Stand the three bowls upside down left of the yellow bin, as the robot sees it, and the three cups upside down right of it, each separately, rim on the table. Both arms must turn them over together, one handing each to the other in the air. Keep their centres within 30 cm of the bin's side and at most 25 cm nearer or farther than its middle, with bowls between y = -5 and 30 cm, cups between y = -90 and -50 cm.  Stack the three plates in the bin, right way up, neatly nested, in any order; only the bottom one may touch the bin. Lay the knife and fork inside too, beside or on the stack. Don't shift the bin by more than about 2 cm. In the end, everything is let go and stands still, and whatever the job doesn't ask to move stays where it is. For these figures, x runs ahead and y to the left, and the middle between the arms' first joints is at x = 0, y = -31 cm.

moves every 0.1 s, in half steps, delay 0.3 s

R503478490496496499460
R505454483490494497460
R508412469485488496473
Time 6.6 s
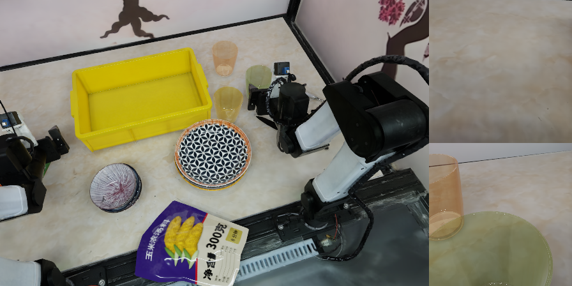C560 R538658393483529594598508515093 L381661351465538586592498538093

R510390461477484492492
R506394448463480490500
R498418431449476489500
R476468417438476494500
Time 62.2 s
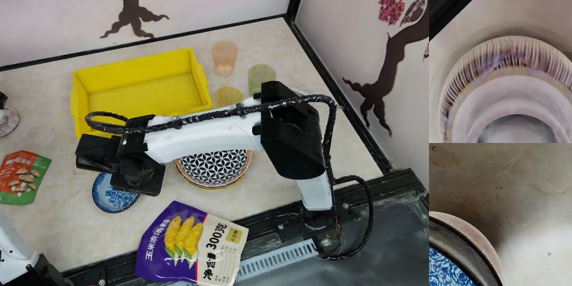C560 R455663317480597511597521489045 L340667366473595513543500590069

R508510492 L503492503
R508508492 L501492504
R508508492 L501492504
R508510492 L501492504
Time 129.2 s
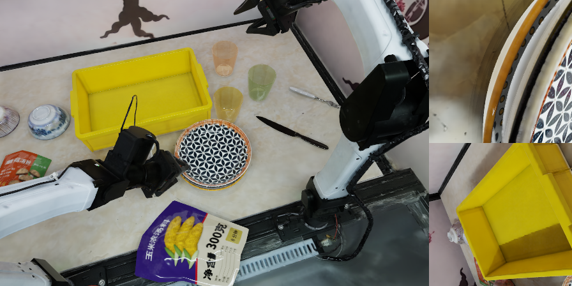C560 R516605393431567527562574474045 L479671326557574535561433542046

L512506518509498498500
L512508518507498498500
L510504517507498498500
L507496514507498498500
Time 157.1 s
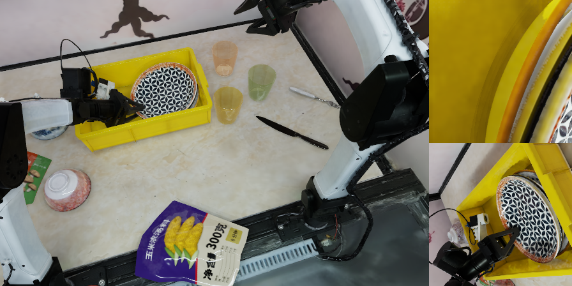C560 R516605393431567527562574474045 L445675379567559545552420529018

L506360522541518480490
L518360519539520479490
L526360519539522479490
L528360518539522479490
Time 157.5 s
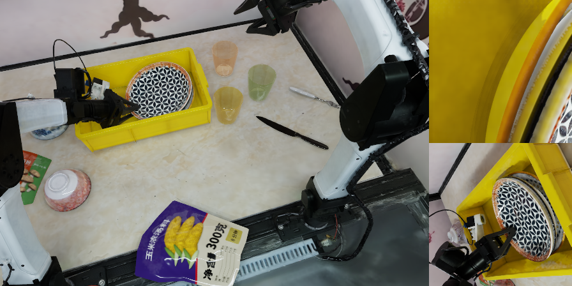C560 R516605393431567527562574474045 L441675380566559546552420528018

L528360518539522479490
L528360518539520479490
L528360518537520479490
L528360518537520479490
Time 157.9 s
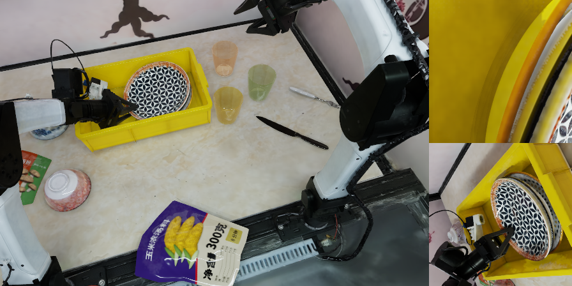C560 R516605393431567527562574474045 L440675380566559547553420528018

L528360520537520479490
L528360520537520479490
L528360520537520479490
L528360520537520479490
L528360520537520479490
L531378508525518478490
L534398497514518477490
L534424488502516478490
L535444486498516477490
L534460480492516477490
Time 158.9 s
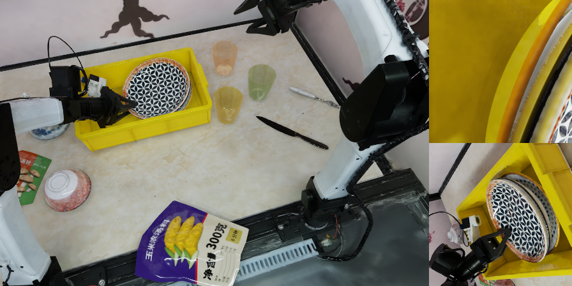C560 R516605393431567527562574474045 L440671380566558549553419525018

L535462478491514479490
L536462483493514480490
L535460484494514478490
L532460488495512478490
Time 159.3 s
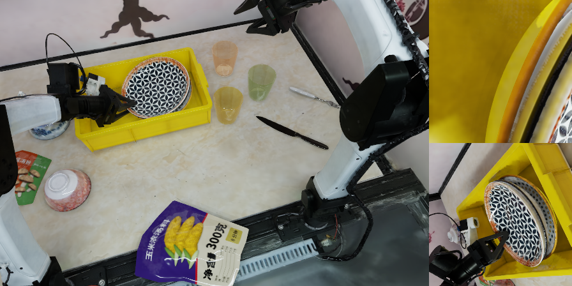C560 R516605393431567527562574474045 L440670378566559546552420528018

L532462488493512480490
L533466484491512479490
L533464486493512480490
L532464488497512481490
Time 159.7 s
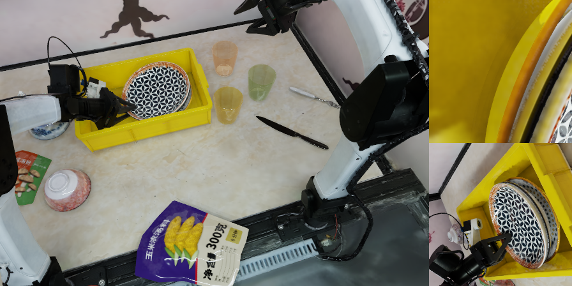C560 R516605393431567527562574474045 L440671376566561543551421533018

L531462492499512481490
L533462492501514482490
L533462492501514482490
L533462494501514482490
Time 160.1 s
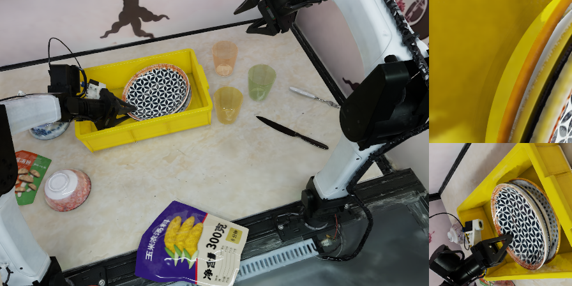C560 R516605393431567527562574474045 L440672375566562542551422536018

L533462494501514482490
L533462494501514482490
L533462494501514482490
L533462494501514482490
L533462494501514482490
L533462494503514482490
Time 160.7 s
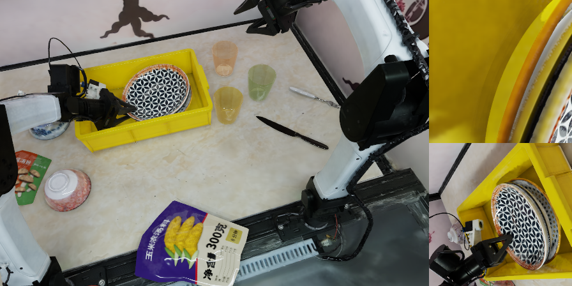C560 R516605393431567527561574474045 L440672375566563541551422537018

L532462496503514482490
L533462494503514482490
L523466498502510484490
L516468500502508484490
L512470501502506486490
L508472502501506488490
L507476504501504488490
L503478505501504490490
L498478506501502490490
L501478504501504488490
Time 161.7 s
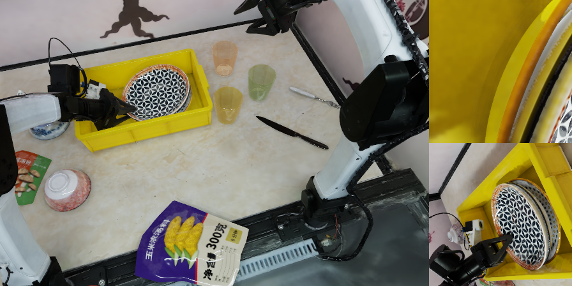C560 R516605393431567527561574474045 L440672375566563541551422537018

L507476506503504488490
L514474504503506488490
L518474503504508486490
L520474503502508486490
